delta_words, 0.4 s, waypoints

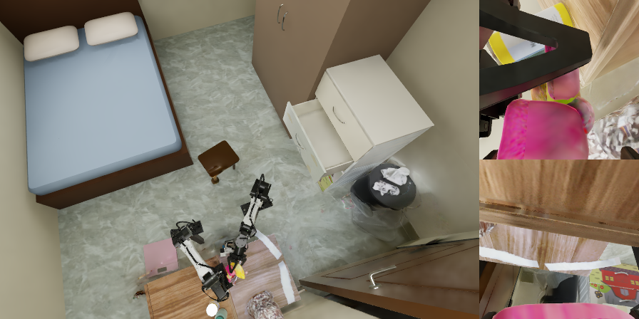R -71 1523 -50, 36 93 10, -48 10 87, 85. L -30 1497 -19, -26 23 -94, 41 91 11, 77. Camera 1778, 0 92 40, 100 0 0

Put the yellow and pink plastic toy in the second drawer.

R left 1 tipaway 0 close 40 L up 1 near 2 tipaway 1 close 61
